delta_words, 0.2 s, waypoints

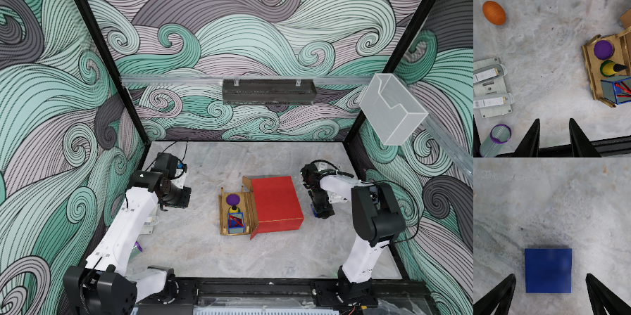R 370 848 433, 34 94 4, 9 1 -100, 83. L -198 683 382, 5 94 34, 99 0 -15, 34. Camera 884, 0 76 65, 100 0 0

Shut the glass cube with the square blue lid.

R right 2 down 18 away 4 tipaway 0 open 1 L right 0 tipaway 0 open 1
